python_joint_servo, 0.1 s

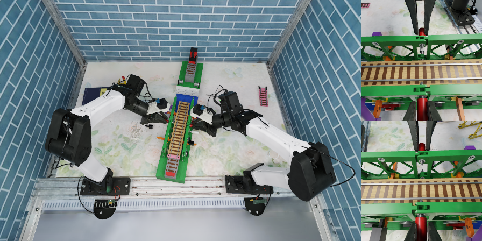R joints 27 69 41 -22 -40 -37, 220 -70 157, 14 80 -59, 98 -19 -3, 14. L joints -22 93 63 -44 54 71, 246 58 160, -15 -81 -57, -98 20 -2, 14. Camera -171 13 890, 49 -3 -87, -1 -100 2
right.servo_j([0.469, 1.207, 0.711, -0.375, -0.698, -0.638])
right.gripper.move(0.014)
left.servo_j([-0.384, 1.615, 1.098, -0.776, 0.934, 1.245])
left.gripper.move(0.014)

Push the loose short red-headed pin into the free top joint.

right.servo_j([0.467, 1.202, 0.710, -0.379, -0.694, -0.646])
right.gripper.move(0.030)
left.servo_j([-0.373, 1.621, 1.107, -0.790, 0.940, 1.244])
left.gripper.move(0.030)
